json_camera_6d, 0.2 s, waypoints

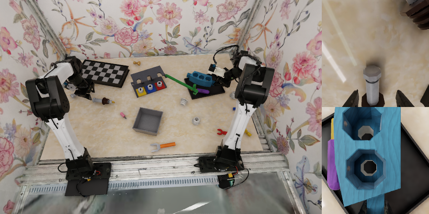R 320 -141 998, -43 24 87, 40 -82 42, 18. L -393 -68 965, 11 45 89, 19 -89 42, 46. Camera 834, -3 -53 -85
{"right": {"position": [0.320, -0.141, 0.998], "rotation": [-0.811, -0.526, -0.256, 0.396, -0.815, 0.423], "gripper": 0.018}, "left": {"position": [-0.393, -0.068, 0.965], "rotation": [-0.975, -0.121, 0.187, 0.191, -0.887, 0.421], "gripper": 0.046}}

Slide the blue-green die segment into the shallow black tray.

{"right": {"position": [0.330, -0.127, 1.015], "rotation": [-0.798, -0.557, -0.231, 0.411, -0.783, 0.468], "gripper": 0.000}, "left": {"position": [-0.395, -0.045, 0.996], "rotation": [-0.975, -0.086, 0.205, 0.179, -0.850, 0.495], "gripper": 0.047}}
